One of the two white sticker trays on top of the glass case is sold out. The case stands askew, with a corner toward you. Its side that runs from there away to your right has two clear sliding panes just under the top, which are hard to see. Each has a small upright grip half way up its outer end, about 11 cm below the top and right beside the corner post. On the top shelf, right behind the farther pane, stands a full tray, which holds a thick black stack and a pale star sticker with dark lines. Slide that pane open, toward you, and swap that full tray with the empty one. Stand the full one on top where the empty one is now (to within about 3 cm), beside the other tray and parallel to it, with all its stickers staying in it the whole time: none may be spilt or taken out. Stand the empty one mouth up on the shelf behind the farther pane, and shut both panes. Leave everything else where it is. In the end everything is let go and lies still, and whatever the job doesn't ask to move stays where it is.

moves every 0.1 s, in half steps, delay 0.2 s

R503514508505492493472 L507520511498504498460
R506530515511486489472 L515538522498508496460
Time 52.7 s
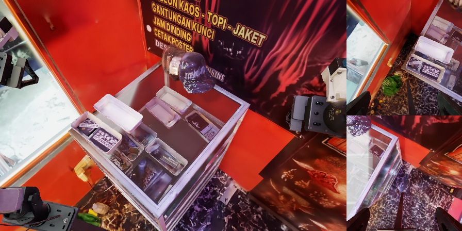C557 R579600311509589546598500480092 L404599344510588547598500480093

R507550523521472477487 L522564536495514495466
R505556526531462470500 L531576543493518493483
R503566526534452464500 L540586544491522491492
R503574528534446462500 L544586545491524489500
R500582532531444460500 L544586543491526489500
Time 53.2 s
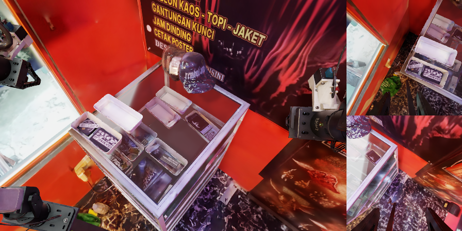C557 R583615320515576564599485496065 L407614353515589543597496474037

R498586534531440458500 L546584543493526489500
R494584535531440458500 L546584543493526489500
R492584535533438458500 L547584543492526487500
R490584537533438458500 L547584543490526487500
R488594538529438458500 L547586541490526487500
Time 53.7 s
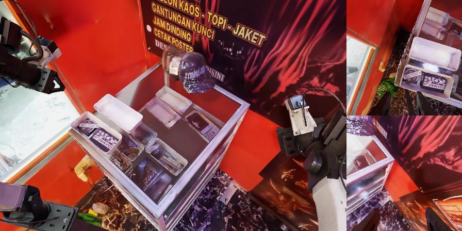C557 R587631328511554584589457516065 L413630362524590537593490464037

R484600534527438460500 L547586543493526489500
R484598534529436460500 L547586541493526489500
R482598532529436460500 L547584541492526487500
R482598532529436460500 L545582539492524487500
R482596532532436462500 L541560535497522488500
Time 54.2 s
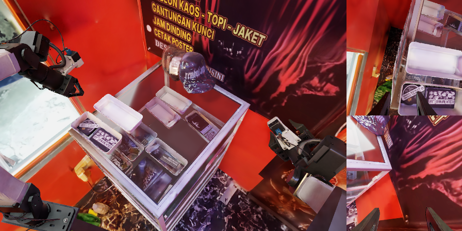C557 R590651338493531595562427528065 L419650372533591527586482453037

R488586538535438459500 L538538534501520490500
R498572547543438454500 L530506531507514491500
R499570544545438454500 L524488529509510493500
R498578547545438454500 L519480524509508493500
R496584549545438454500 L517482522509506495500
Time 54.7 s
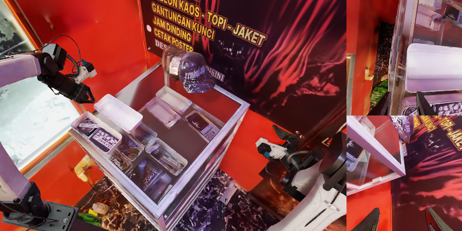C557 R591675347462514591528408526065 L423661375538591519582477447037

R489594562543444456500 L516486518507506495500
R483602573540452461500 L516486516507506495500
R469598580527466475500 L514488514505504495500
R460590581516476486500 L509492509
R468562566507486493500 L505496505
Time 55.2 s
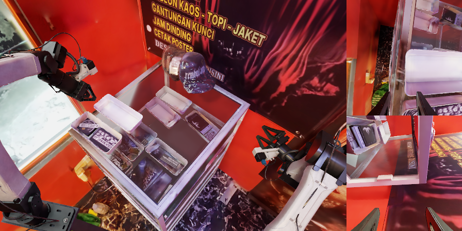C557 R590697361440506580501400509065 L424659377540589520580477445037

R480544553504494498500
R494520533
R500510520
R499504512
R499500512
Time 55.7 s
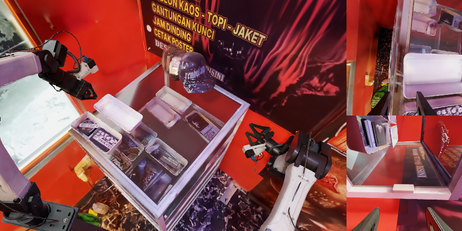C557 R587705368437506577498400507065 L425659377541589521580476445037

R499500512
R497502508
R497502504
hold
hold
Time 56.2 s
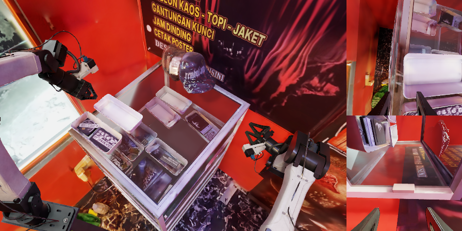C557 R587705369436506577499400506065 L425659377541589521580476444037

hold
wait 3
R485500510 L508516501
R470500522 L517532504500502500500
R461502529 L522550501
R461502529 L521562493492500501500
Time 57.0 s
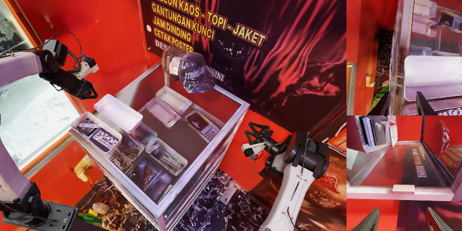C557 R585705371436506577498400506065 L426659379541588523579478443037

R473502525 L517564488490498501500
R481502524 L512562482488496501500
R492500517 L508558481488494501500
R497502508 L506554481488494503500
L501542478488494503500
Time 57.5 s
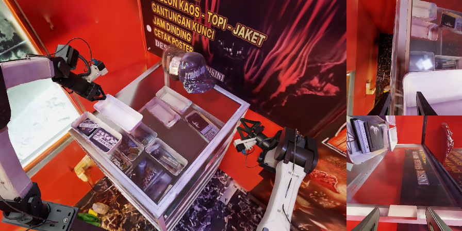C557 R578705376436506576498400506065 L432668383543587524577479440037

L497532476488494503500
R502500500500500500467 L491524477488494503464
R502500500500500500467 L491524479490494503464
R502500500500500500485 L491524479490494503488
R502498500500500498492 L489524479490496503500
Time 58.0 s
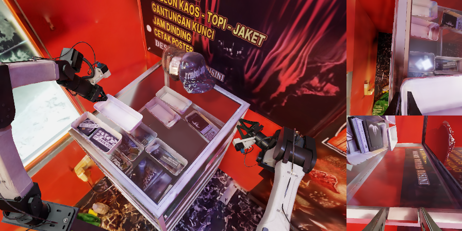C557 R578705376436506577498400507040 L433670382543587523578478441002

R502498500500500498492 L491522479490496503500
R502498500500500498492 L492522481492498503500
R486498482498496500490 L492500481492498503500
R471498463496492500490 L496476480492498503500
R445500432494488501490 L500442484493498505499
R427500410490482501490 L503408494
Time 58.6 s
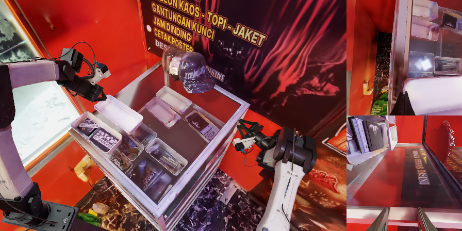C557 R576705374436506577498400507041 L432670380542589519578475443002

R417500397488476501490 L528398515510500501499
R412500392488474503490 L550392532520504498499
R410500390488474503490 L588408528520508496499
R408500388487474506490 L613426520517510494499
R410496392488476503490 L635444516513512494499
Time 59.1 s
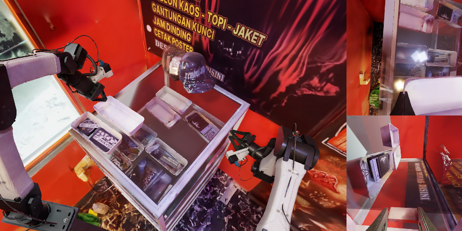C557 R563705358428510569497401511041 L439663378539591513577475442002

R411496394487476506490 L643458517509510495499
R427496412489480505490 L647474516505510495499
R443496430491486505490 L645486513504508498499
R462496456492492503490 L630492512504508498499
R477496473492494503490 L617490514504506498499
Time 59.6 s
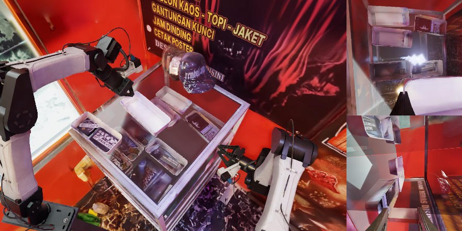C557 R549705341420512559497401515041 L469659378542590512569477431002

R484496482492496503490 L580510514
R486494484494498503490 L552530516503500496499
R486494484494498503490 L524542517503498496499
R486496484492498503490 L510546515
R488496487492498503490 L500540504
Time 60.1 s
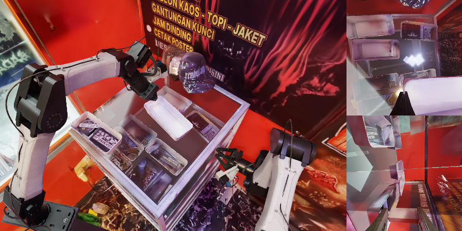C557 R547705339419512557497401515041 L486666379543589511565477428002

R495494495 L498536498
R500494500 L498522498
R500494502 L493522495
R502494504496502502521 L491522493495498505499
R502494504496502502521 L491522493495498505499
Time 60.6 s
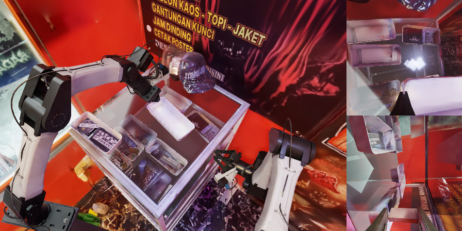C557 R546705337418513556497402518045 L487670380546588513565477427002

R503494506502500500514 L491522493495498505499
R505496509508500497500 L491522493495498505499
R505496509509498495500 L493520493497498504499
R505496507509498495500 L493520493
R526494513499500506531 L493520493494500503533
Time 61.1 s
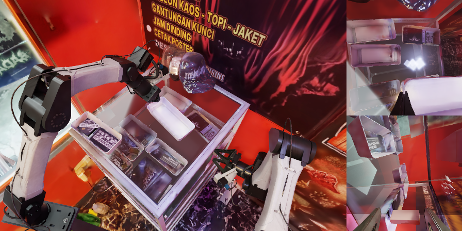C557 R545705336418514556500403524061 L487670381546588513565477428002

R548492514484502518530 L491520493495500505533
R565492522471504530514 L496510497498500502519
R576488529466506534500 L503484508
R564500528458512537500 L505474509505500495500
R552510526456516538500 L505474509505500495500
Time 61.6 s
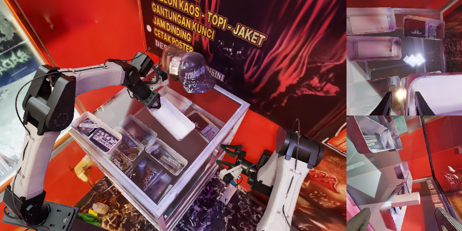C557 R554707340419513557513409540091 L486676378542590509566476429034

R535528520441522543500 L505474509505500495500
R526552511427528549500 L505476509505500495500
R523574503416534553500 L505476509505500495500
R525582505412538553500 L505476507506500497500
R529580511414540551500 L503478506
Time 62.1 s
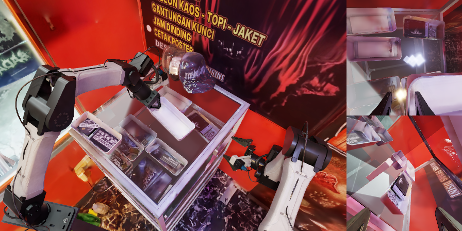C557 R561708347424514563537430561091 L486676379542590510566476429034

R531580510415540549500 L505478505
R526580511419538546500 L505478505
R522580511425536543500 L505478505
R505574522438532536500 L505480505
R487570528449526528500 L504484503
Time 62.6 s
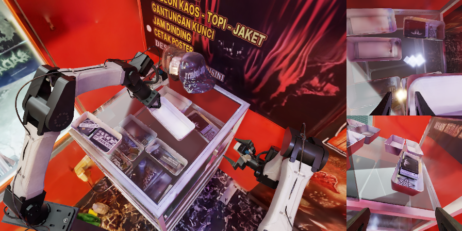C557 R568719352434529570568481571091 L486675379543590510566477429034

R469562524464516520500 L502490504
R462552521476510515500 L502496502
R476544505483508510500
R489538493487506508500
R496534486491504505500
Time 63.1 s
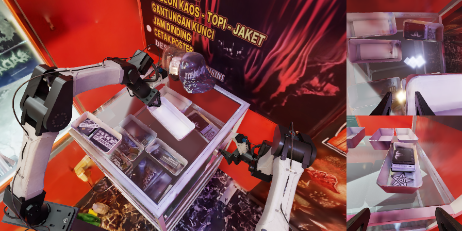C557 R563723359437534570573498568091 L486673379543590511566477429034

R498534486492504503500
R496534484492502503500
R496532484494502503500
R496526486
R499514492
